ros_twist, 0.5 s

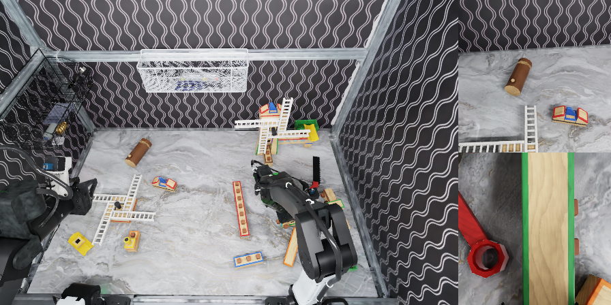R 291 -322 77, 11 -56 -82, -99 -17 -1, 44. L 251 280 338, 90 -9 -43, -9 -100 1, 45. Camera -101 -108 914, 62 1 -79, 1 -100 -1

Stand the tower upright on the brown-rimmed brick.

right_twist: {linear: {x: 0.000, y: -0.017, z: -0.024}, angular: {x: 0.00, y: 0.00, z: 0.00}}
right_gripper: {position: 0.045}
left_twist: {linear: {x: 0.001, y: 0.000, z: 0.001}, angular: {x: 0.00, y: -0.01, z: 0.00}}
left_gripper: {position: 0.046}
